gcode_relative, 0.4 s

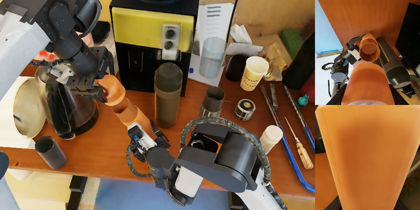R 323 28 55, 94 33 -11, 34 -84 41, 61. L 301 107 277, 9 -35 -93, 96 -22 17, 60. Camera -84 -3 735, 59 -2 -81, -1 -100 1

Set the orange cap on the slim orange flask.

T1 G91 G1 X-0.5 Y0.7 Z1.8 A0.1 B-0.2 C0.0 S19.4
T2 G91 G1 X0.0 Y0.0 Z0.0 A0.0 B0.0 C0.0 S19.6
